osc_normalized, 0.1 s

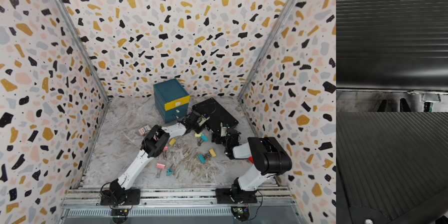R 369 -302 41, 83 1 -55, 1 -100 -2, 89. L 448 -199 26, 42 -68 -60, -86 -51 -3, 11. Camera -123 51 877, 64 0 -77, -1 -100 -1

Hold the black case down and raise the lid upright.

[-0.003, -0.006, 0.000, 0.003, 0.009, -0.001, -1.00, 0.000, 0.000, 0.000, 0.000, 0.000, 0.000, 0.78]
